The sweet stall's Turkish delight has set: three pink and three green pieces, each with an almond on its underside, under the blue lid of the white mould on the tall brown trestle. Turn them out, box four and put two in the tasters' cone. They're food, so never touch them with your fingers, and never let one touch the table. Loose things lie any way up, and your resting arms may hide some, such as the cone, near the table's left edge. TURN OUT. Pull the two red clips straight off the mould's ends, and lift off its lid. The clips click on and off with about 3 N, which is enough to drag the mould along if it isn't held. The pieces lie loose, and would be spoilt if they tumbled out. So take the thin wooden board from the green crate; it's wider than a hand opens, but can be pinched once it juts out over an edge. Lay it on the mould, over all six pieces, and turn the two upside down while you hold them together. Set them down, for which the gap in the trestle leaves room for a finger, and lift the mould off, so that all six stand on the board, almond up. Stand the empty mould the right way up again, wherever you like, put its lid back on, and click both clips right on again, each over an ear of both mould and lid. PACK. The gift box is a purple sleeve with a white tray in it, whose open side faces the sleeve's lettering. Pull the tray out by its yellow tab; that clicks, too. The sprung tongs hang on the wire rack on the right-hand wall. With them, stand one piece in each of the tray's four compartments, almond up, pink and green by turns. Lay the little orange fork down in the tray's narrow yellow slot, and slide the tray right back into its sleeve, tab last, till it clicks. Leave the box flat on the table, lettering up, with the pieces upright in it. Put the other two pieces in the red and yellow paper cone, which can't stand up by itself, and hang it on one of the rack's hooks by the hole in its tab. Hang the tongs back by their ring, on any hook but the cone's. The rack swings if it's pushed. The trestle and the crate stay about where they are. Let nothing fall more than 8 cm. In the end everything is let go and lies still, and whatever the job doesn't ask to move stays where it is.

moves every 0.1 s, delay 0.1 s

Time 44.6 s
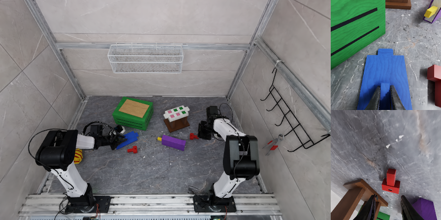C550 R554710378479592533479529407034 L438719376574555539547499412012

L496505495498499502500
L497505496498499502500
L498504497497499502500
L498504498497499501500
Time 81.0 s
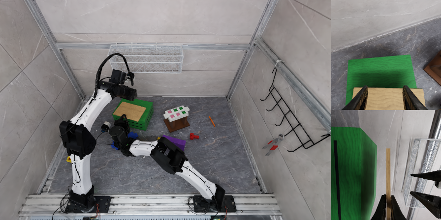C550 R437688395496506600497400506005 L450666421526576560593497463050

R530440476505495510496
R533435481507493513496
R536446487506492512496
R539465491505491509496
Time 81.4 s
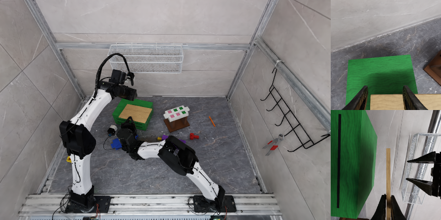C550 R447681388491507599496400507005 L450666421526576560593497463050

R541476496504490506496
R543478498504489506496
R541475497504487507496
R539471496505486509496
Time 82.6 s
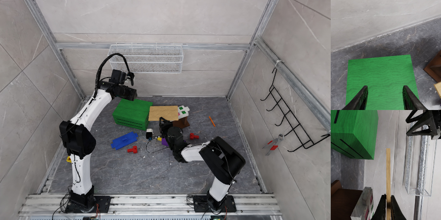C550 R492679385462510592497400509005 L450666421526576560593497463050

R533477489506483505496
R531479488507482505496
R530480488506481504496
R530483488506481503496
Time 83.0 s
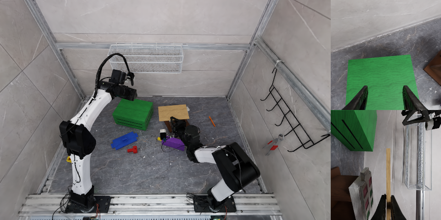C550 R508678384452508587498400509005 L450666421526576560593497463050

R530483487506480503496
R528485486506480502496
R521491494505480502496
R513495502505481501496
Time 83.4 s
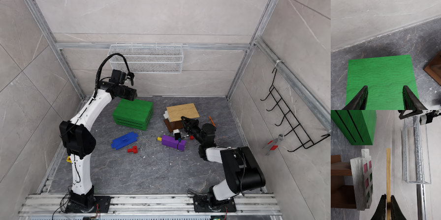C550 R522677384442507581500400508005 L450666421526576560593497463050

R502496504505484501496
R493496509505487501496
R488492510507491501496
R487492514506493501496
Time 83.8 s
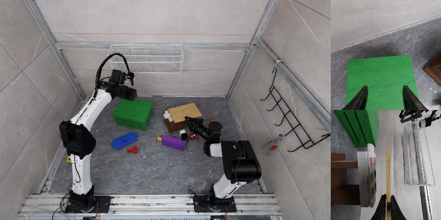C550 R526680387433507574500400509005 L450666421527575560593497463050

R489493514505495501496
R491492511505496501496
R492493509505497501496
R493494508504498501496
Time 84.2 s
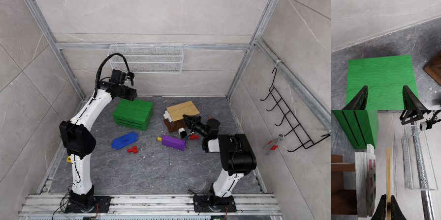C550 R524681391430506572499400507005 L450666421527575560593497463050

R493494509504498501496
R493493509504498501496
R494493509504498501496
R494492506504498501496
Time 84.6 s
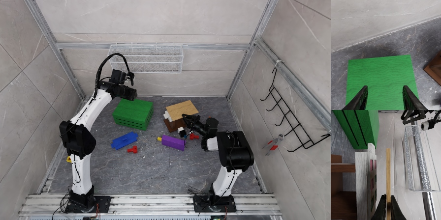C550 R523683393430505571499400507005 L450666421527575560593497463050

R495491504504498501496
R495491502503498501496
R496491502503498501496
R496491502503498501496
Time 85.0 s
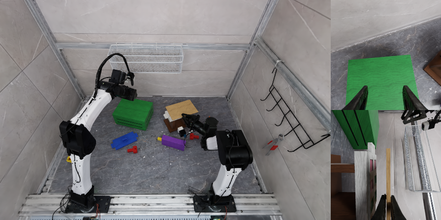C550 R523683394429505571499400506005 L450666421527575560593497463050

R496491501503499501496
R497493501
R498496500
R500498501
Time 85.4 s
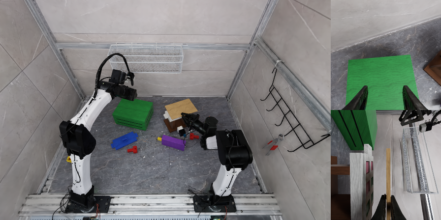C550 R522681394429503570500400504005 L450666421527575560593497463050

hold
hold
hold
hold
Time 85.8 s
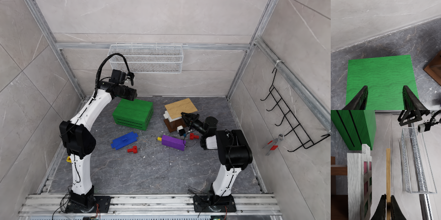C550 R522680394428502570500400503005 L450666421527575560593497463050

R497508499500499500496
R494514498
R493517497
R495515497
R499512497
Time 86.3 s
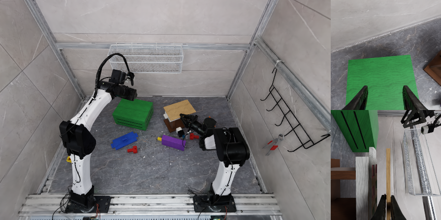C550 R520684394427503569500400504005 L450666421527575560593497463050

R501512497
R502510497
R502510496
R502511496
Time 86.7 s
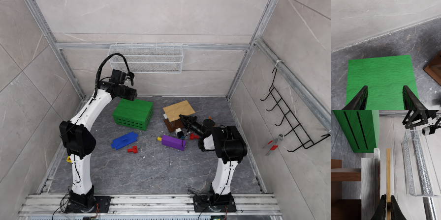C550 R520686394427501568500400502005 L450666421527575560593497463050

R502514496
R502516496
R502513496
R502509496
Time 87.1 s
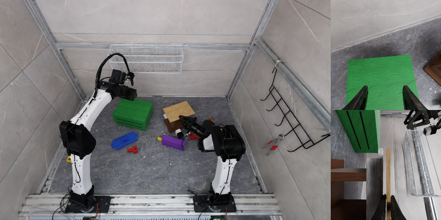C550 R520689394427501568500400502005 L450666421527575560593497463050

R502506496
R502506496
R502507496
R501506497
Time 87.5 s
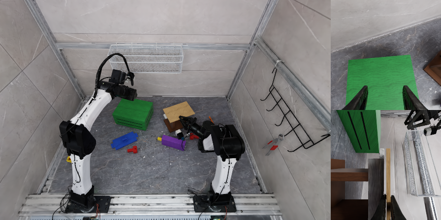C550 R520689394427501568500400502005 L450666421527575560593497463050

R501503498
R501502500
hold
hold
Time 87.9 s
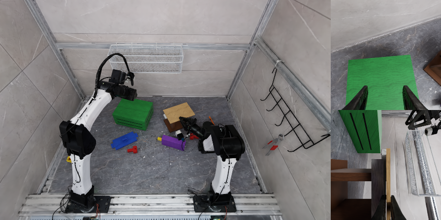C550 R520690393427502569500400503005 L450666421527575560593497463050

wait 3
R500501500499500500540
R500502500499500500540
R500502500499500500540
R500501499499499500518
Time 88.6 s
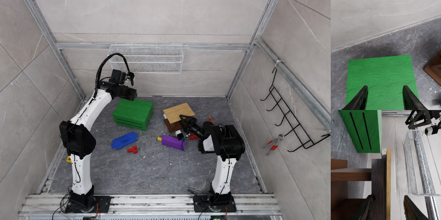C550 R520690393428502569500400503047 L450666421527575560593497463050

R500501499499499500510
hold
hold
hold
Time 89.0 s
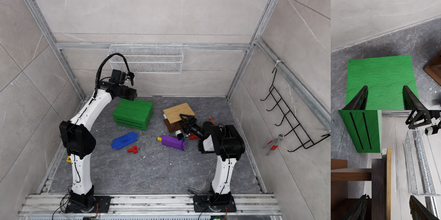C550 R520690393428502569500400503060 L450666421527575560593497463050

hold
hold
hold
R499504502500506501500
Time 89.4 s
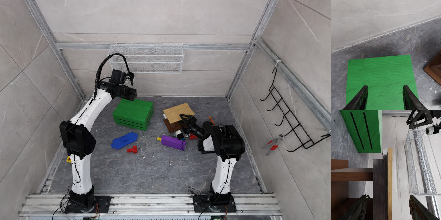C550 R520691393428502569500400504060 L450666421527575560593497463050

R498508505500512501500
R497509510500516501500
R496506515501516501500
R499499519503515501500
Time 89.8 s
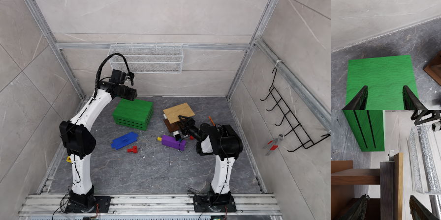C550 R518694394433505574500400507060 L450666421527575560593497463050

R501494520504514501500
R501491520505512501500
R500489516505508501500
R500491515504507501500
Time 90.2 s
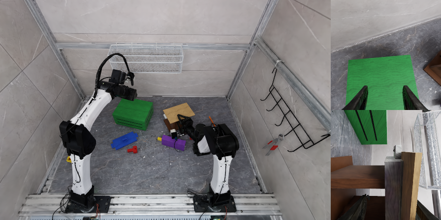C550 R517695398442505581501400507060 L450666421527575560593497463050

R499492514503506501500
R497493514503506501500
R496494514502506501500
R497496512502505501500
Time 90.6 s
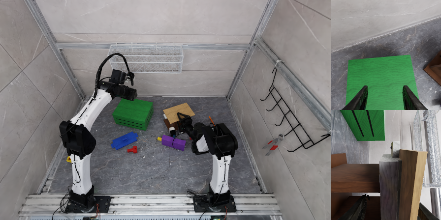C550 R517694400445504584501400506060 L450666421527575560593497463050

R498496510502504501460
R499496507502503501460
R499495506502502501460
R499501504500502500473
